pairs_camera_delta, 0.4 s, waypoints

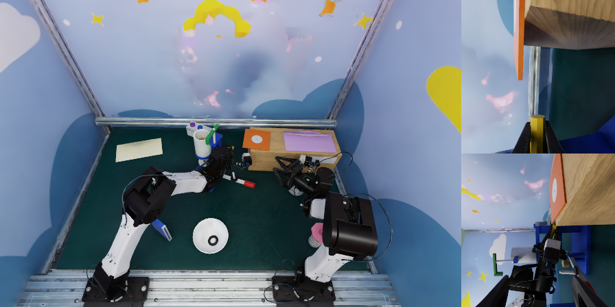R 180 44 872, -70 -53 47, 0 67 75, 66. L -5 -24 998, 26 -56 78, 3 82 58, 14. Camera 880, 2 -63 -77

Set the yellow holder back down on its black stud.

R: position x=+0 y=+0 z=+0 rotation rx=-0.1 ry=+0.0 rz=+0.0 grip=+1 | L: position x=+2 y=-6 z=-12 rotation rx=+1.5 ry=+2.0 rz=-0.8 grip=-14
